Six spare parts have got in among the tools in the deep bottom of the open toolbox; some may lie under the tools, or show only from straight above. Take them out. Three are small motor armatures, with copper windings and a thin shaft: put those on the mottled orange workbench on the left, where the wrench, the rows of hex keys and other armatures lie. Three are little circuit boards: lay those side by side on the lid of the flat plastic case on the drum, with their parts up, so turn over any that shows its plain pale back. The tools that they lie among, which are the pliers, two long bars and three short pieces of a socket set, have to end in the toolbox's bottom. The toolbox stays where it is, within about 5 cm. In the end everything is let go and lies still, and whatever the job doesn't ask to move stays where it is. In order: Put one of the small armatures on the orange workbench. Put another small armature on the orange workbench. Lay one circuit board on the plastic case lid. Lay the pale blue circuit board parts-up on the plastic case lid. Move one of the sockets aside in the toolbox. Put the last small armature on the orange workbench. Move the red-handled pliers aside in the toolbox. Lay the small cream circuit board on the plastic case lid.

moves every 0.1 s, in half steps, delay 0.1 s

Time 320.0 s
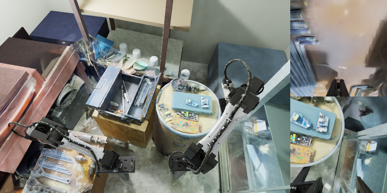C558 R594679346520589541597476505047 L358783332519598498520499598007

L504504496
L504504498
L502504500
L502504500
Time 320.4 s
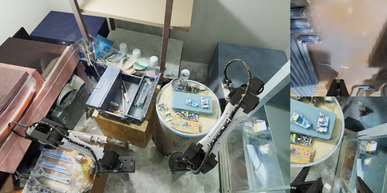C558 R594679346520589541597476505047 L358783332519598497521499598007

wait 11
L502496500500500500514
L502488500500500500513
L502474500500500500511
L498456502
L498426504
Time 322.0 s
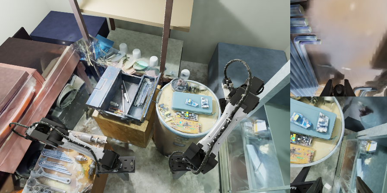C558 R594679346520589541597476505047 L359784331520598496521500598018

L496396504
L515354517
L530318532503500508500
L568322554501502512500
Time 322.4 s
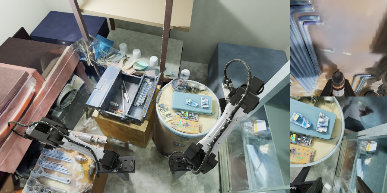C558 R594679346520589541597476505047 L362774331523597494522501598018

L605346569497502510500
L633380574494500506500
L635398574494498504500
L629400570494494506500
